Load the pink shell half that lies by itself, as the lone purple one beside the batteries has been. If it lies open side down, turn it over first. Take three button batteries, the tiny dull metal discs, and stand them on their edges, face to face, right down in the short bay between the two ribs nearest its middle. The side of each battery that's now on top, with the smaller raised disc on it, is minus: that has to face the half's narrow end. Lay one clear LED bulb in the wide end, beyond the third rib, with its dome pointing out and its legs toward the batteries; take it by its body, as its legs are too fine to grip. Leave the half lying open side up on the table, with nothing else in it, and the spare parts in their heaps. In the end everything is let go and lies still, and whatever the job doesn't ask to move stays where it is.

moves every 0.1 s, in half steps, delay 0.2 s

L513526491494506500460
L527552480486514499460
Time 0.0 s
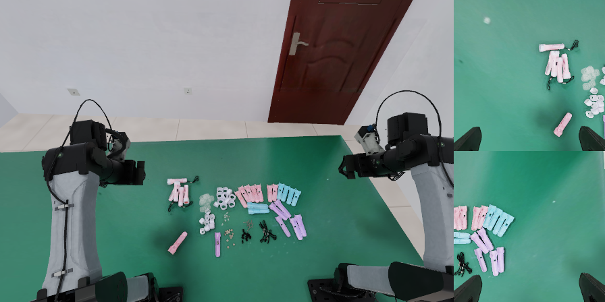C547 R602626346498587549600499505092 L424627343496587548600502503092

L536566472484520499469
L527534482494516502486
L527530482496516502494
L533540480494520502500
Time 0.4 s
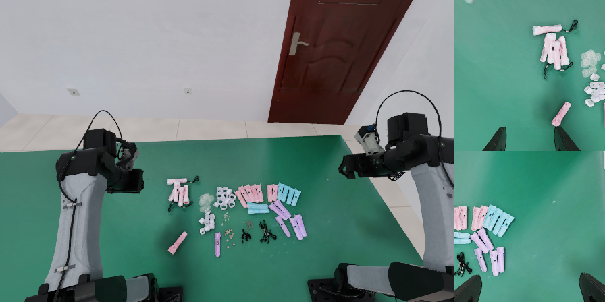C547 R602626346498587549600499505092 L427637340500592538600500498043

L538558472488522501500
L527538482494518502500
L525536483494518502500
L529542482494520502500
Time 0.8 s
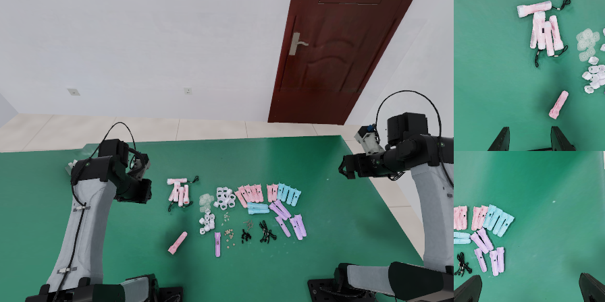C547 R602626346498587549600499505092 L433646336504595530599499488040

L538558474490522501500
L525538481494516502500
L525538481494516504500
L529544482494518504500
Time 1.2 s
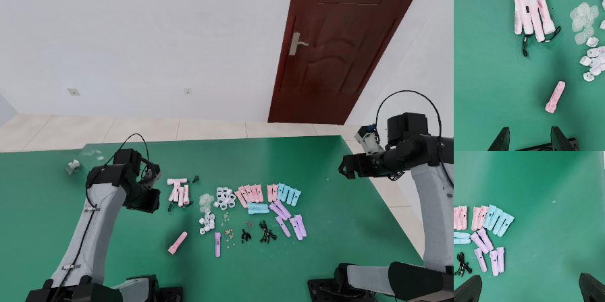C547 R602626346498587549600499505092 L438656332507597521598497479040

L536560474490522503500
L523540483494516504500
L523540483494516504500
L527548484494518504500
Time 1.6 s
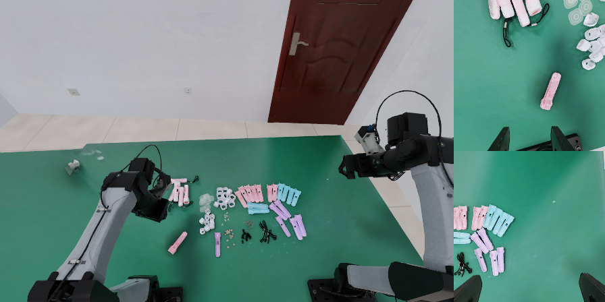C547 R602626346498587549600499505092 L443665328508599513595496470040

L536562474488522505500
L523542483492516504500
L523546485492514504500
L525552485492514504500
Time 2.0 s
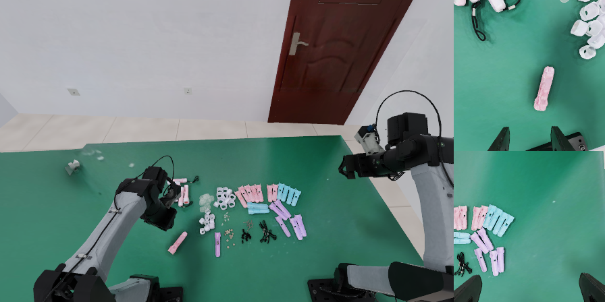C547 R602626346498587549600499505092 L448674324507600506592496460040

L529558480488516505500
L525550481488514505500
L515528491494506504500
L508524500500504504500
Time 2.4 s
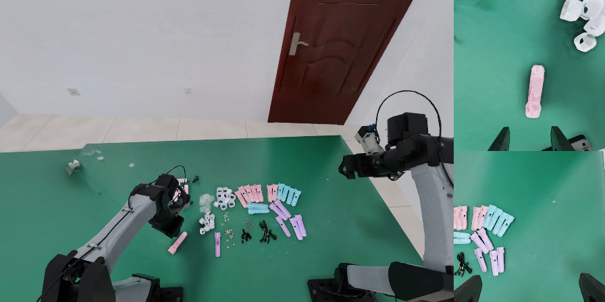C547 R602626346498587549600499505092 L452683320505600499587495452040

L506524508
L504528506502502504500
L504526504
L504520504502502504500
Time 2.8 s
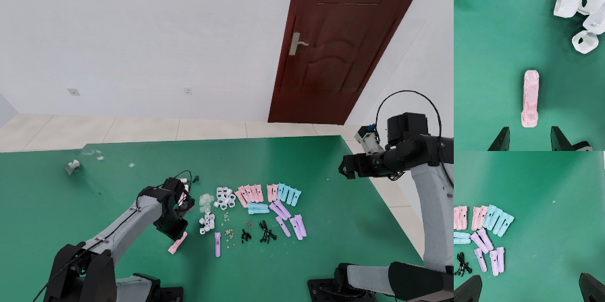C547 R602626346498587549600499505092 L454687320504600498586496448040

L504518504
L504518506502502504500
L502520506
L502516504
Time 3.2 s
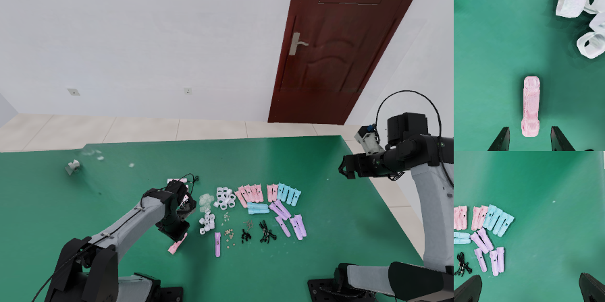C547 R602626346498587549600499505092 L455690321502600498585497447040

L500510502
L502504504
L502502504
L502502504
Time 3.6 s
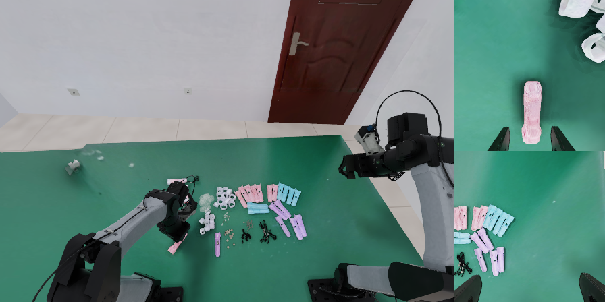C547 R602626346498587549600499505092 L455692321501600498584498446040

L502502504
L502502504
L502502504
hold
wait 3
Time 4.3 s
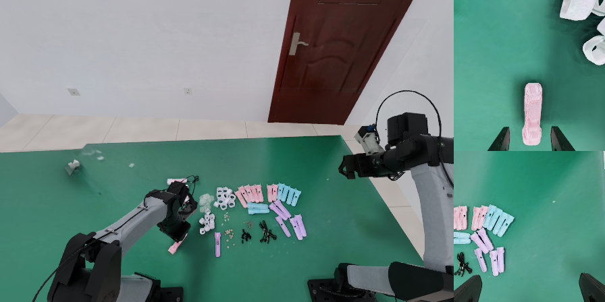C547 R602626346498587549600499505092 L455693321501600498585498447040

L508512506500502502500
L513522511
L513526511500502502500
L509520509500502502500
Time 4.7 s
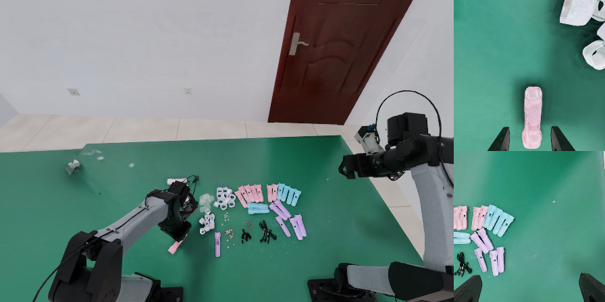C547 R602626346498587549600499505092 L456694322501600499584499446040

L504516504
L500516500
L498518498
L498518498
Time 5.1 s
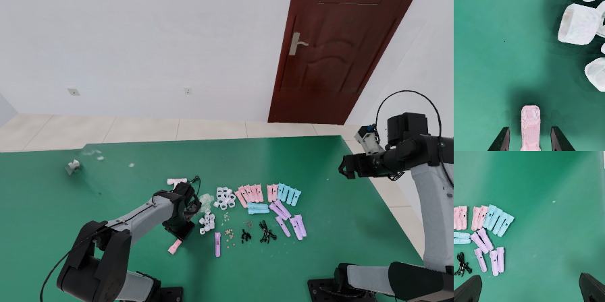C547 R602626346498587549600499505092 L457697324500600499584500445040

L500516498
L500510498
L500506500
hold
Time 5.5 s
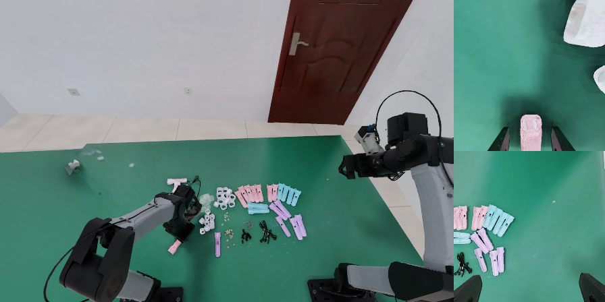C547 R602626346498587549600499505092 L457700324500600499584500445040

hold
hold
L500502500500500500472
L500502500500500500472
L500502498498500500487
